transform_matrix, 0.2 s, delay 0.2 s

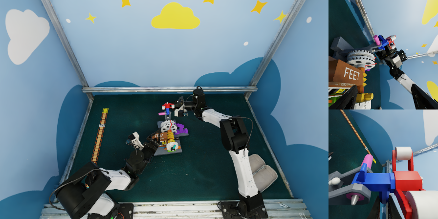R 513 31 162, 7 99 -9, 44 5 89, 12. L 304 97 173, 89 -45 -4, -7 -22 97, 83. Camera -112 78 906, 63 -3 -78, -2 -100 2
right matrix: -0.893 0.444 0.069 0.513 0.103 0.051 0.993 0.031 0.438 0.894 -0.091 0.162; gripper: 0.012
left matrix: 0.450 -0.066 0.890 0.304 0.864 -0.220 -0.453 0.097 0.226 0.973 -0.042 0.173; gripper: 0.083

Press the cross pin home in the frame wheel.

right matrix: -0.717 0.696 0.027 0.510 0.119 0.085 0.989 0.030 0.687 0.713 -0.144 0.146; gripper: 0.000
left matrix: 0.393 0.019 0.920 0.265 0.843 -0.408 -0.351 0.093 0.369 0.913 -0.176 0.135; gripper: 0.084
